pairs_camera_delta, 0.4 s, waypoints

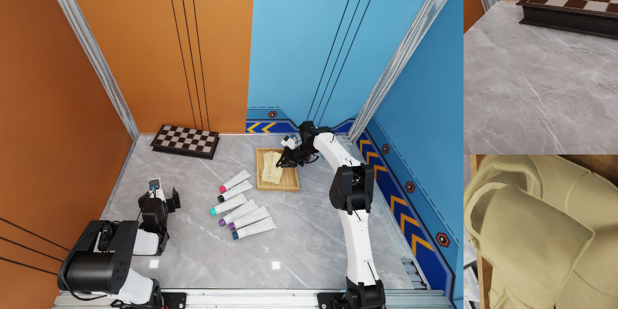R 214 47 931, -60 47 65, 80 34 49, 11. L -281 151 824, -23 -49 84, 97 -12 19, 96. Camera 797, -1 -64 -77

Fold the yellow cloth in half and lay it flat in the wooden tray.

R: position x=+5 y=+3 z=+6 rotation rx=+0.7 ry=-0.3 rz=+3.4 grip=-11 | L: position x=+0 y=+0 z=+0
